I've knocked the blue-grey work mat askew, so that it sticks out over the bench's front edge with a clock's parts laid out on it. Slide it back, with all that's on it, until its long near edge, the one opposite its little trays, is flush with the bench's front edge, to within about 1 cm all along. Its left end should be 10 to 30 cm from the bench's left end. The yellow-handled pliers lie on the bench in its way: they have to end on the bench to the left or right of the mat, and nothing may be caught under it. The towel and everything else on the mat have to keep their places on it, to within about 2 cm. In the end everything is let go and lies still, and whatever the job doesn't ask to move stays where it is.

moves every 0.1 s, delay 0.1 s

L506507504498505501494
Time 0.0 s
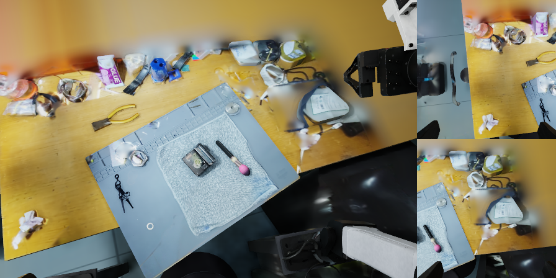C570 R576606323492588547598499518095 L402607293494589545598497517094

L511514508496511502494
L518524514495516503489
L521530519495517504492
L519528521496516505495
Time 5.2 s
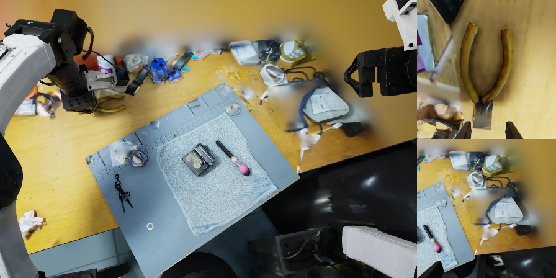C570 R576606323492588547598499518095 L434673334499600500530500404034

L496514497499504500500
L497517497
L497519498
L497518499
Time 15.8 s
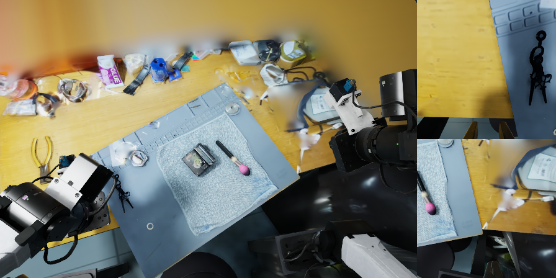C570 R569638300488594531593499538000 L449668266497599510595500530019

R495517487499495499500 L515495483506493503500
R495516488499495499500 L514495484506491504492
R494518488499495499500 L517495483507491504492
R493525483498494499500 L525495477508493505500
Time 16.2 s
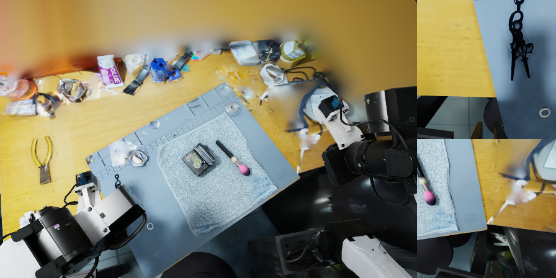C570 R568644295488595528591499543000 L458668259496599514595500532010

R495518488499496499500 L518493486507493503500
R496517489499496499500 L519491489508491502493
R495519490499496499500 L522492488509491502493
R494526485497495499500 L530493481509494503500
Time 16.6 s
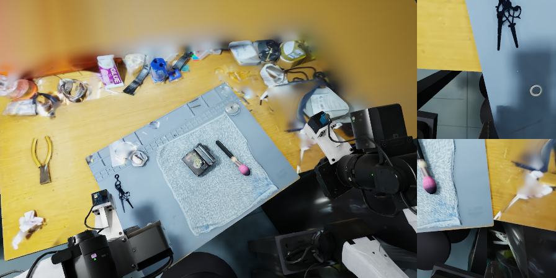C570 R566651290488596526588498548000 L466669252492598517594501534000

R495519489498497499500 L521493488508494502500
R496519491499498500500 L520495489508493501500
R496521493500498500500 L521498487508494501500
R496527490498498500500 L527500482508496502500
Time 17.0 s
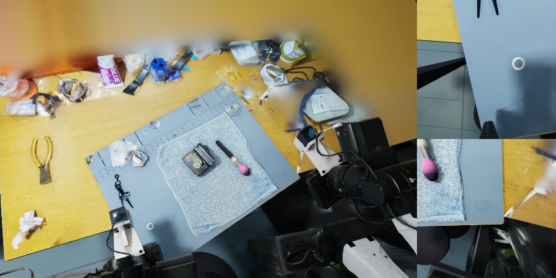C570 R565658286487597522585499553000 L475670246490597521593502537000

R496520493 L522499487507497501500
R497517497 L519498491506496500500
R497514499 L517498494505496499500
R498515498 L517499493504498500500
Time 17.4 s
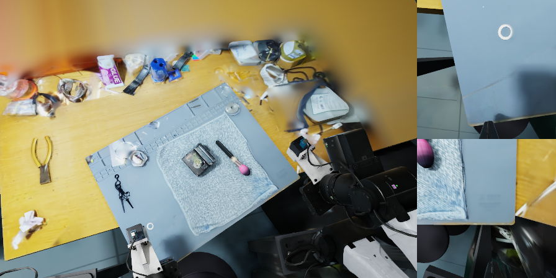C570 R564665284487597520584500555000 L482673240488596524592502538000

R498513498 L516499493504499500500
R498510499 L513498494504500500500
R498508499 L511497496504500500500
R498507499 L509497497503500500500
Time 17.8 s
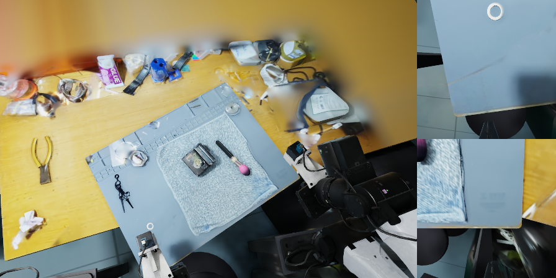C570 R563670283487597520584500555000 L486675237487596525592502540000

R499507499 L509496498503500500500
R499507499 L509496497503501500500
R499507499 L509496496503501500500
R499505499 L507496497503501500500
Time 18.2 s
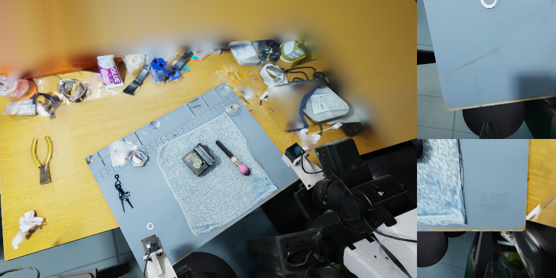C570 R563672282487597520584500554000 L489676236487596525591501541000

R499503499 L504495499503501500500
L502494501503501500500
L502494501503501501500
R500501498 L501493502503501501500
